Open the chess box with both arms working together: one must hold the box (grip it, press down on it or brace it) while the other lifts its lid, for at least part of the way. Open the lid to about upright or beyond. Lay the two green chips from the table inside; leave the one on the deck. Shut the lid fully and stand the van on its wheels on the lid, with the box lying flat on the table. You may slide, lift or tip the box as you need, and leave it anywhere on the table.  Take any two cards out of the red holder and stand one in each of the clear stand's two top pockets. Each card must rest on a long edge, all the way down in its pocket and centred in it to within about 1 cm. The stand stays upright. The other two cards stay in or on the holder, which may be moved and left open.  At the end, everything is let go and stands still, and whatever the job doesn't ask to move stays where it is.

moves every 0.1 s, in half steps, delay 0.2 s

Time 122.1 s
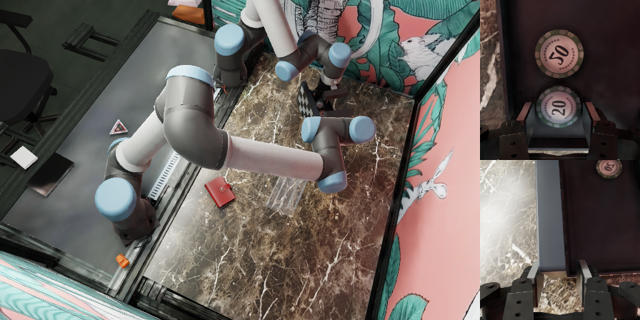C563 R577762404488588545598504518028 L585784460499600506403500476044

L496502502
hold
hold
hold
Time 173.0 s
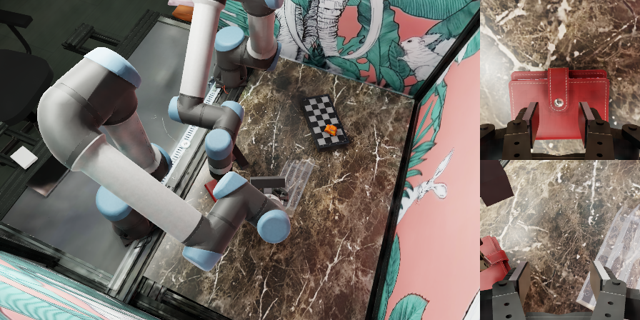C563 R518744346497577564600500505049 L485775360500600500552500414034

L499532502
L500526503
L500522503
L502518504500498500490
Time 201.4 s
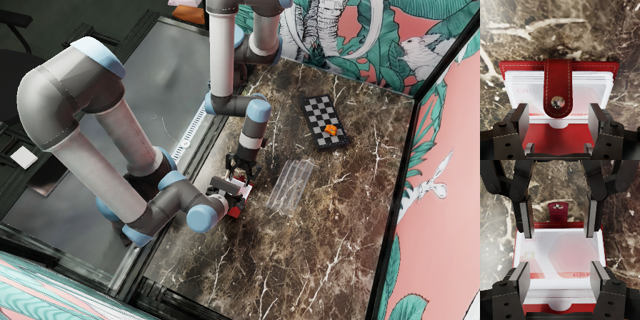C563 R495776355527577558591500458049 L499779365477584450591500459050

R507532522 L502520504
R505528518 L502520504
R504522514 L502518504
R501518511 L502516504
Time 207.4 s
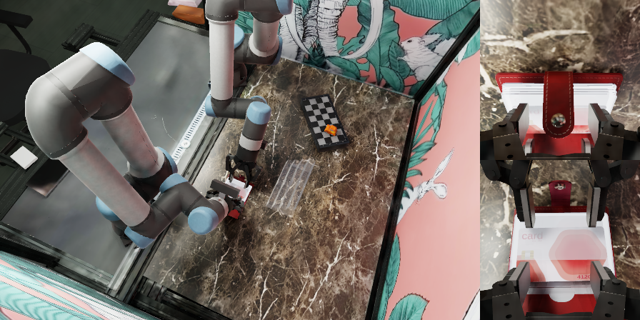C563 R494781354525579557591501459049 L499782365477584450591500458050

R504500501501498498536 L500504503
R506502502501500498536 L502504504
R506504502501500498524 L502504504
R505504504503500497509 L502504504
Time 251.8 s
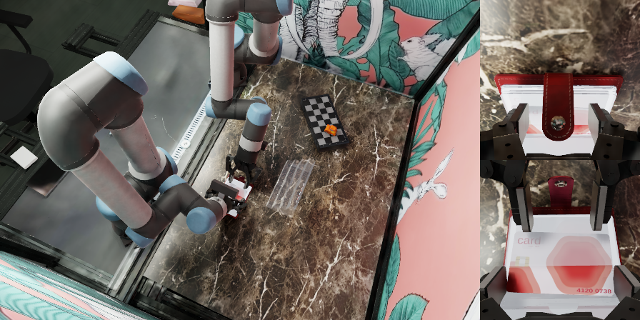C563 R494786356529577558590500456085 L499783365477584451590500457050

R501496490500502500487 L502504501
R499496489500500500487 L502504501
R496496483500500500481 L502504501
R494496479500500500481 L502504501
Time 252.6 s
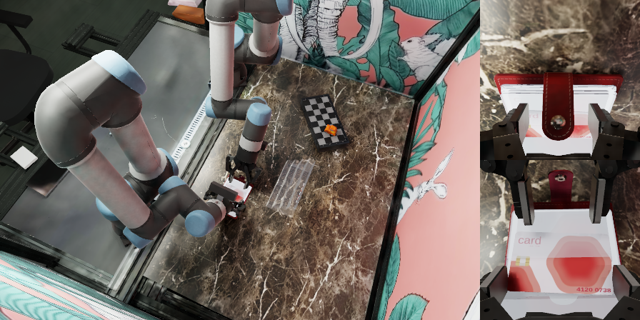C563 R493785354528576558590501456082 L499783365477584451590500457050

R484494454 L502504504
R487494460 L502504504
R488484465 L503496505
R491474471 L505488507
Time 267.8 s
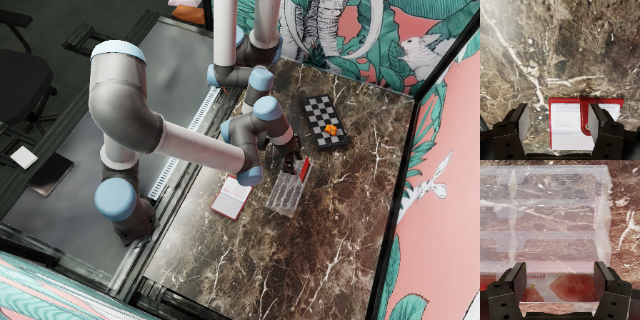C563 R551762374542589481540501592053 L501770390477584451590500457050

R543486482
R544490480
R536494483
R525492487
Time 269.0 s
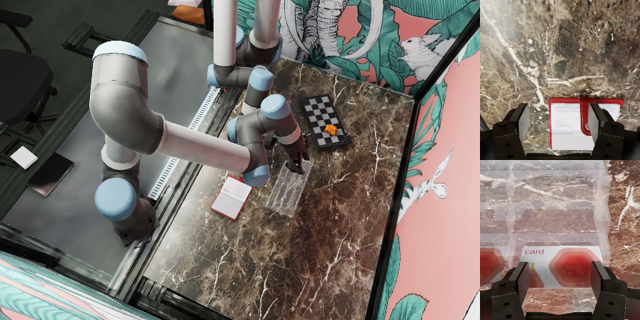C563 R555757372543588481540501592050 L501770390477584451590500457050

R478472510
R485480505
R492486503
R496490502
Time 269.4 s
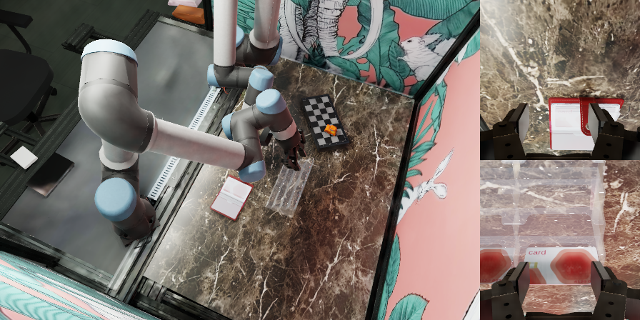C563 R552753374543588481540501592050 L501770390477584451590500457050

R499492502
R500492500
R500494500
R500494500
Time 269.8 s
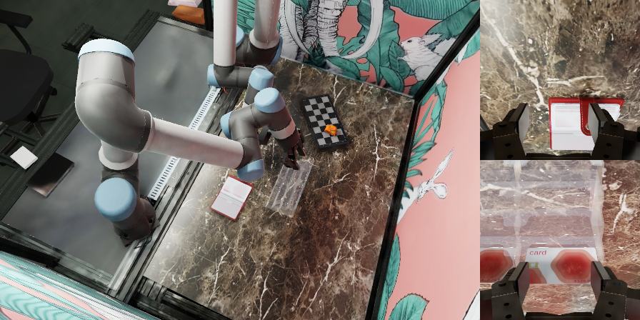C563 R551753374543588481540501592050 L501770390477584451590500457050

hold
hold
hold
hold
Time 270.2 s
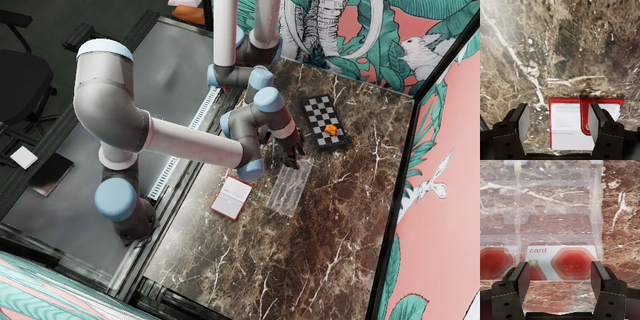C563 R551752374543588481540500592050 L501770390477584451590500457050

hold
hold
hold
hold
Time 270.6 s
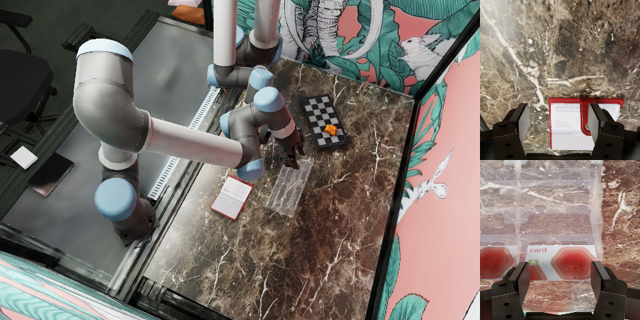C563 R551752374543588481540500592050 L501770390477584451590500457050

hold
hold
hold
hold
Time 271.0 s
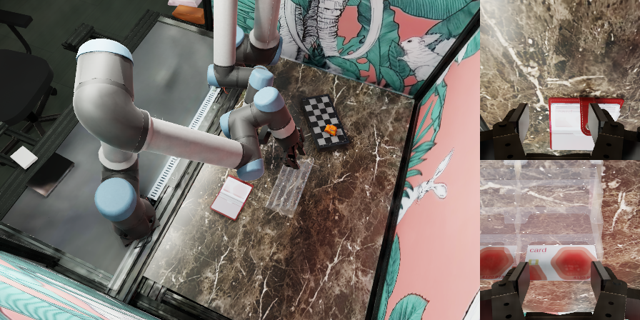C563 R551752374543588481540500592050 L501770390477584451590500457050

hold
hold
hold
hold
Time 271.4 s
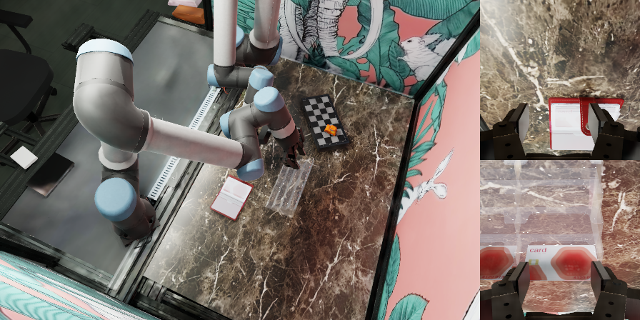C563 R551752374543588481540500592050 L501770390477584451590500457050

done
